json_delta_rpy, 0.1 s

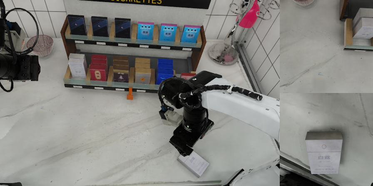R 160 -201 97, -13 -15 -98, 71 -70 1, 83. L 341 290 242, 64 -2 -77, -4 -100 -1, 71. Camera -120 3 742, 59 -7 -80, -5 -100 5

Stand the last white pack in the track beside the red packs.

{"right": {"position": {"x": -0.1, "y": 0.4, "z": -0.2}, "rotation": {"roll": 0.0, "pitch": -0.1, "yaw": -0.1}, "grip": 0.91}, "left": {"position": {"x": -10.5, "y": 9.2, "z": -2.9}, "rotation": {"roll": 0.0, "pitch": 1.1, "yaw": 1.3}, "grip": 0.79}}
